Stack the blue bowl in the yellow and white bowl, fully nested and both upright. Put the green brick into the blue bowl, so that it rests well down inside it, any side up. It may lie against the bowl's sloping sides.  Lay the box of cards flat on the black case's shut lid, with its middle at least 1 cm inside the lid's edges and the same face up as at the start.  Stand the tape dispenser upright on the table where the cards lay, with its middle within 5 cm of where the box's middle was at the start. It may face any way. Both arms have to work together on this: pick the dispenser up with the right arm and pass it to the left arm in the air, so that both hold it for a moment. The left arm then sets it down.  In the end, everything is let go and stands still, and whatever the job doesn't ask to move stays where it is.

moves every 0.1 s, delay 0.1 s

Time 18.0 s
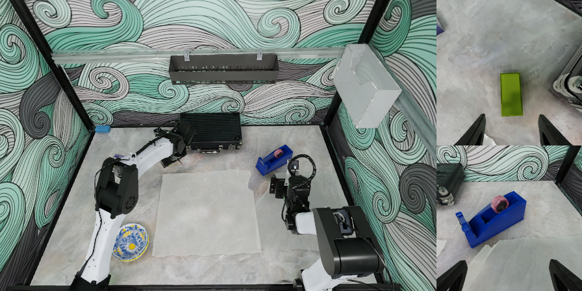C550 R558706381510541591600495491093 L440711412463581546580502560059

L495497505504498504500
L492505509504497504500
L489512513504497504500
L486522517503496504500
L483528521503496504500
L482526522504496503500
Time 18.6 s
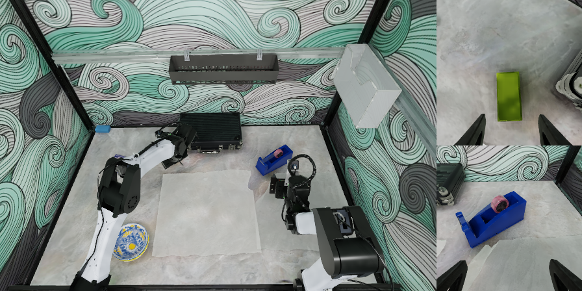C550 R558706381510541591600495491093 L440716413463581545580503560059

L480522522505496503500
L485509518505497503460
L490501515505498503460
L492501509503498504460
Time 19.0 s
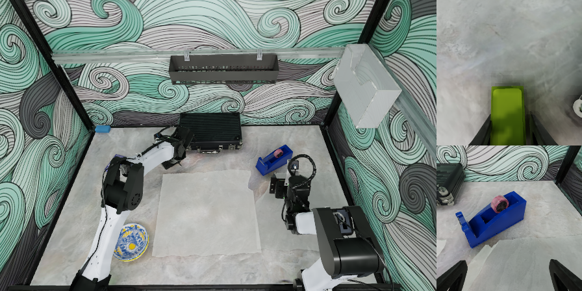C550 R558706381510541591600495491093 L437723417462580545578502563036

L492501507503499504469
L491501506502499504469
L491501505502499504469
L491491505502498504490
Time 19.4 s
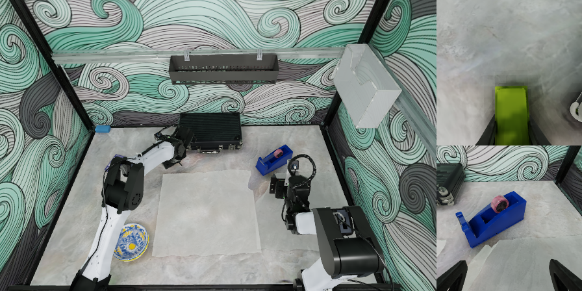C550 R558706381510541591600495491093 L437723418462580546578501562032

L491481505502498504490
L489466495502500503490
L487454484501501503490
L485454469
L486452465503502501490
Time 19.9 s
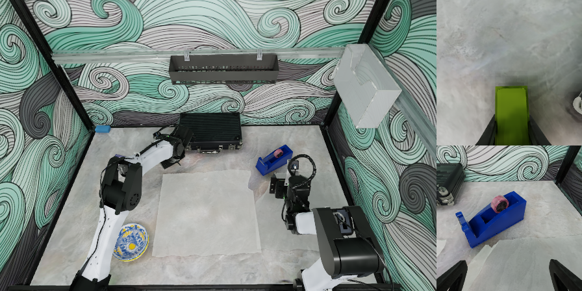C550 R558706381510541591600495491093 L436719414461581544578504562032

L487458463504502500490
L491470478504502500490
L494477479504502500490
L495481474504503500490
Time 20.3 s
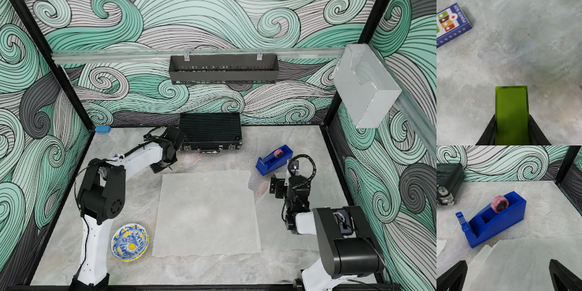C550 R558706381510541591600495491093 L431710402462582543579505561032

L493481462503503500490
L496477476505503500490
L496475479507502499490
L495479476507502499490
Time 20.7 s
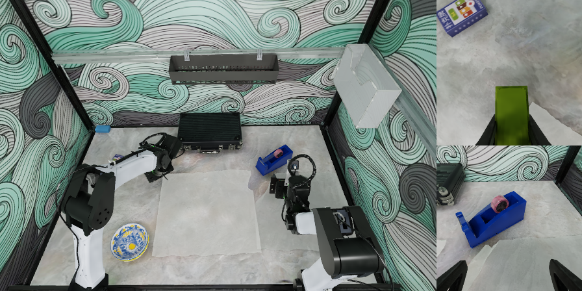C550 R558706381510541591600495491093 L430708391463583542581506559032

L491483463504502500490
L494483475505502500490
L495482477506502499490
L494484473505501499490
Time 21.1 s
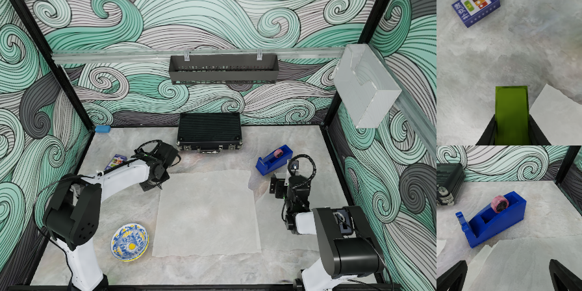C550 R558706381510541591600495491093 L428705380465583543583505556032

L491486462503502499490
L493486473504501499490
L492486473504500499490
L491488469503500500490
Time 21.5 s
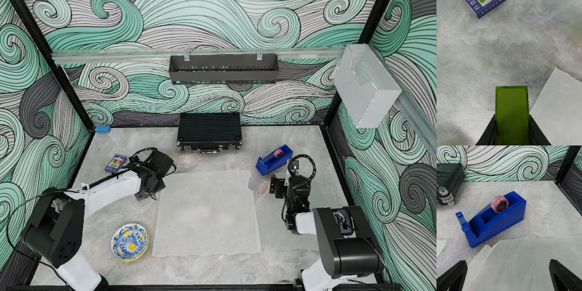C550 R558706381510541591600495491093 L427703370468584545584504553032

L490490459502501500490
L491489470
L490490469
L489492466502499501490
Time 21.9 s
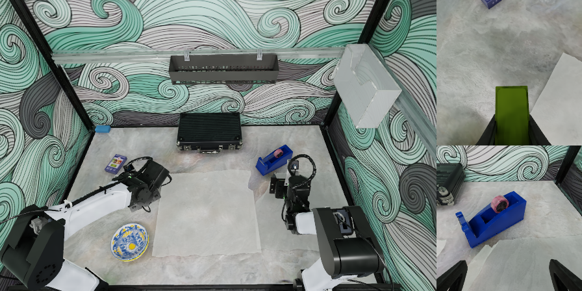C550 R558706381510541591600495491093 L425701359471584546586502551032

L488493457501500501490
L489492468
L487492468501499501490
L487494465500499501490
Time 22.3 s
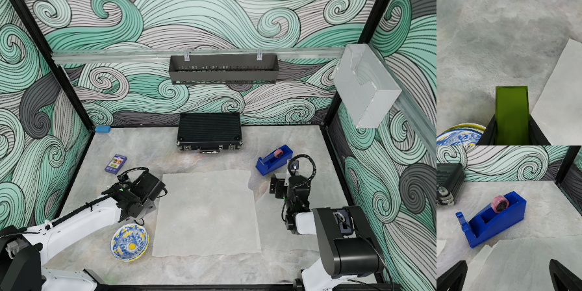C550 R558706381510541591600495491093 L424699348473584546587501549032

L486495459
L487495466500499501490
L486496471
L486498474500498503490
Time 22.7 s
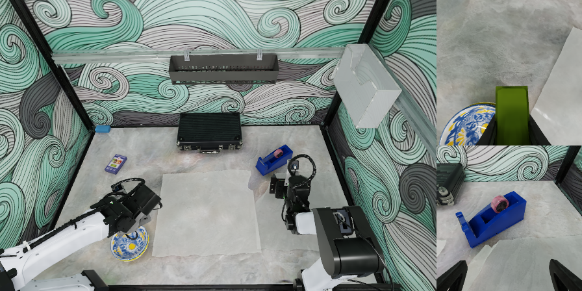C550 R558706381510541591600495491093 L423697338475585547588499547031

L487498475
L488498479501499503490
L487498483501498502490
L487498486501498503490
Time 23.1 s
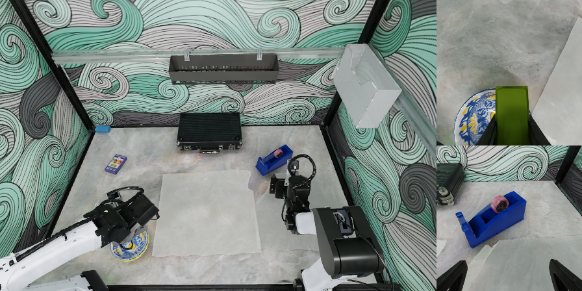C550 R558706381510541591600495491093 L422696331476586546589500546031

L488498488501498503490
L490499489501498503490
L490499489502498503490
L489499489502498503490
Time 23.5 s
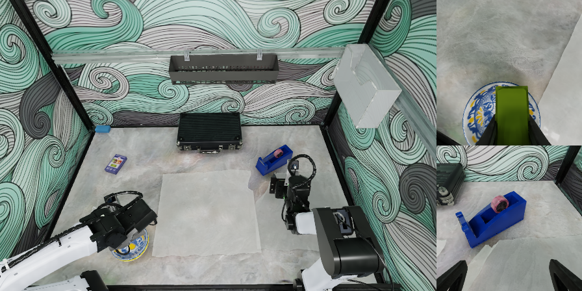C550 R558706381510541591600495491093 L421696327477586545589500546031

L489499492502498503490
L489499496502498503490
L490499499502498503490
L491499499502498503490
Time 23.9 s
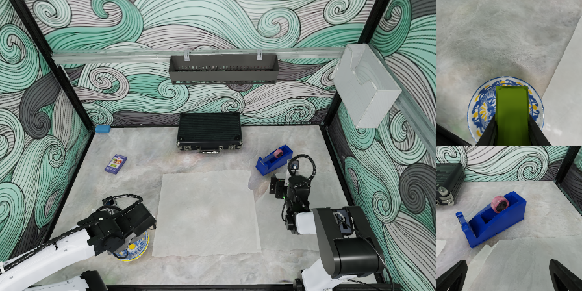C550 R558706381510541591600495491093 L421696325477586545589500546031

L491499500503499503490
L492499500503499503490
L492499500503499503490
L492499500503499503490
L492499500503499503490
L492499500503498503490
L492499500503498503490
L492499501503499503490
L492499501503499503490
L492499501502499503490
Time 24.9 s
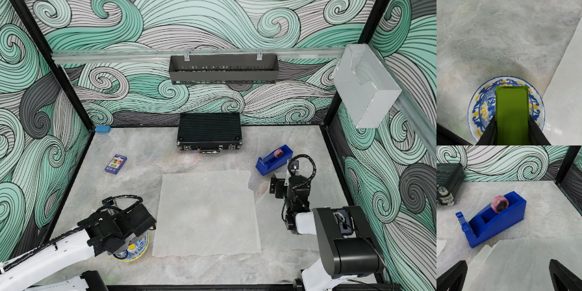C550 R558706381510541591600495491093 L421696325477586545589500546031

L492499501503499503490
L492499501503499503490
L492499501503499503490
L492499501502499503490
L492499501502499503490
L493498501503499503490
L493498501503499503490
L493498501503499503490
L493498501502499503490
L493498501502499503490
L493498501503499503490
L493498501503499503490
L496505496503499503490
L500512490503499503490
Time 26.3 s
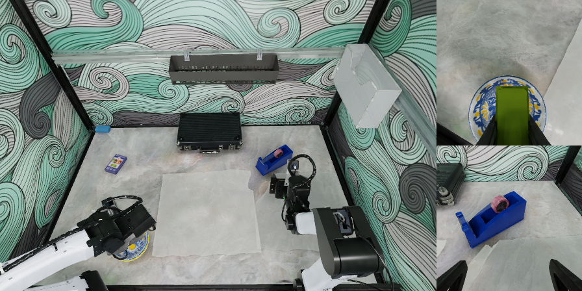C550 R558706381510541591600495491093 L420696325476586545589500546031

L500525489503499502490
L499533493503497502490
L497533499504496501490
L501529504505497499490
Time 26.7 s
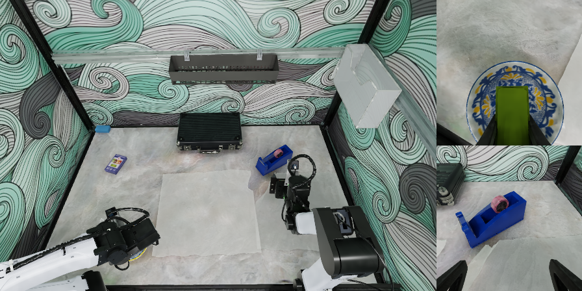C550 R558706381510541591600495491093 L420705320475587543589504545031

L503516508506498498517
L503506509506498498517
L503498509506498498516
L500497507505499500500
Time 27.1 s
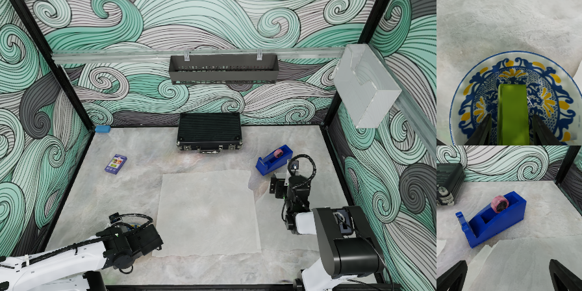C550 R558706381510541591600495491093 L421712320475587543589503546046

L498498505505499501500
L497498505504499501500
L497498505504499501500
L497488504504499502500
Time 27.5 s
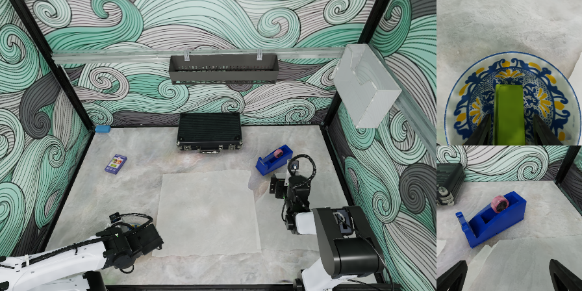C550 R558706381510541591600495491093 L422711320476587544589501546047

L497479504504499502500
L493466510505502502500
L491455516507505502500
L489463514506506503500
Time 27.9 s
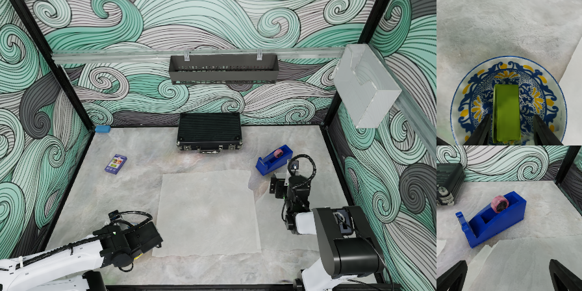C550 R558706381510541591600495491093 L422706321478586546589499546047

R500496500499502500500 L481477521506509506538
R500493500498504501500 L475489529505512507538
R500489501498506501500 L473492538507514506519
R499482504498510501500 L479496542507519505500
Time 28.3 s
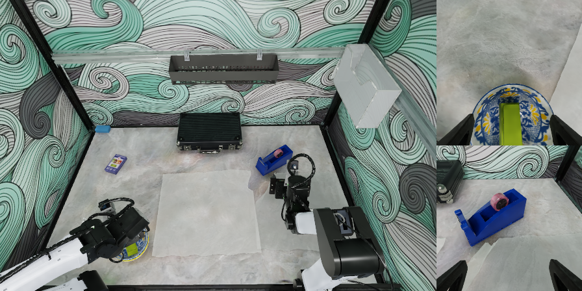C550 R558706381511543590599495491093 L415699327478584550590498544084

R499481505497513502500 L486498545508522504500
R500482505495516502500 L489498547509523503500
R501486505493518502500 L490497550510524502500
R500490505492520502500 L490496552511524502500
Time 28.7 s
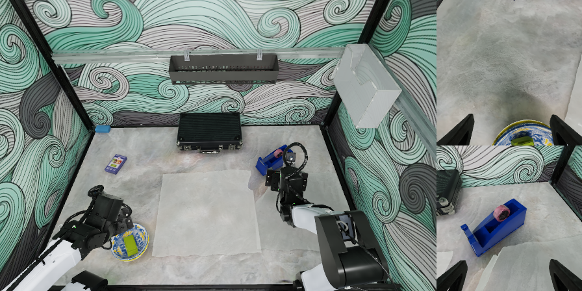C550 R555700384517544588598497483093 L406700338482581555594498534085

R499494505492520502500 L490495553512523502500
R498501506490521501500 L490494554513523502500
R498508506489522501500 L489492555514522502500
R497509507489522501500 L488490555515521502500
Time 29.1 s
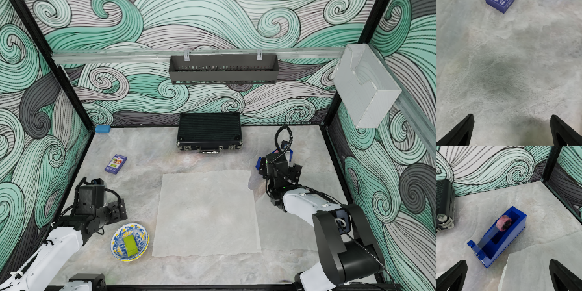C550 R551695389528549583595499468093 L400705349490581558598497520085

R496508507490522500500 L486485557517520502500
R495507508490522500500 L485480561519519502500
R494508508490521500500 L483477562520519502500
R495509506490521499500 L482478561520518503500
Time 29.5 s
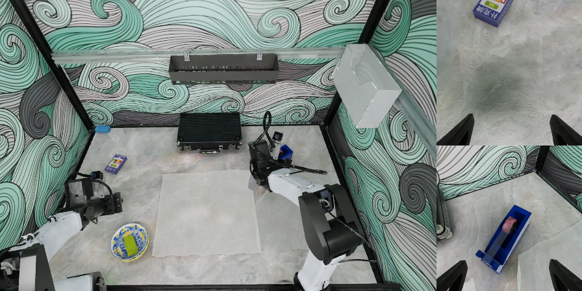C550 R545695396540556573588499453093 L394709360500579561600495506085

R496511504490521499500 L481480559519518503500
R497511503490521498500 L481482558518518503500
R498513501489521498500 L480483557518518503500
R500514499489521497500 L480485555517517504500
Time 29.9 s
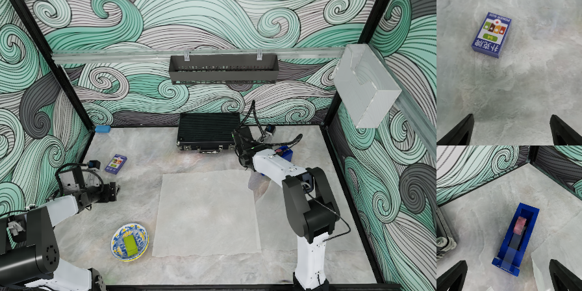C550 R539696403549562562579499439093 L387710375510574567599494492085

R503515495489520497500 L482486550516516504500
R506513490490515496500 L488486539514513504500
R509513486491513495500 L491487534513512503500
R510512486492512494500 L493490530512511503500
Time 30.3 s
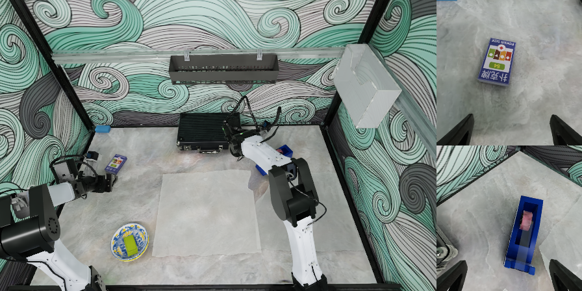C550 R536699406555567550569497428093 L382710386518569570598495480085

R508511490493511495500 L492492530512510502500
R507511491493509494500 L492493526511508502500
R508510490493508494500 L493491523510507502500
R507508491494506494500 L494489521510506503500
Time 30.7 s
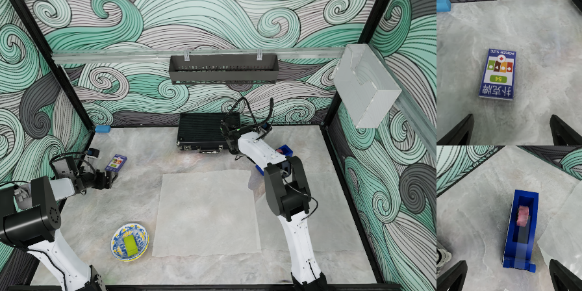C550 R536702406558569542563495422093 L381712392523566571596495473085

R507507491495506494500 L493489520510506503500
R507506492495505494500 L493490519509505503500
R507506493495505495500 L493491519508505502500
R506506493495504495500 L493491518508505502500
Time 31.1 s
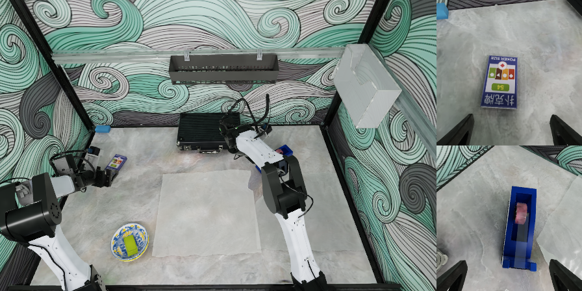C550 R536703406560570539559494420093 L380713395526564572595497469085

R507505492495504494500 L494491514508504502500
R507505492495503494500 L495492510507503502500
R507504492495502494500 L495491509507502502500
R507504492496501494500 L495491509506502502500
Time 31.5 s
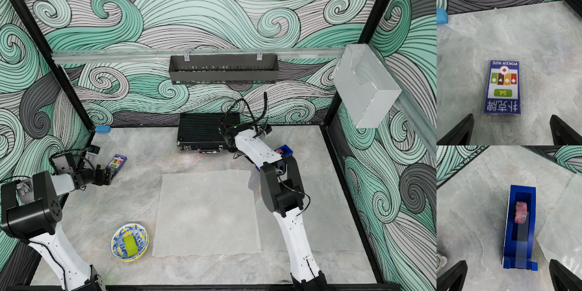C550 R536704406561570537557493418093 L380712397527563573594497467085

R507503492496501494500 L495491509506502502500
R507503493496501495500 L495491509506502501500
R507503493496501495500 L495491509506502501500
R507503493496501495500 L495492509506502501500
R506503493496501495500 L495492509506502501500
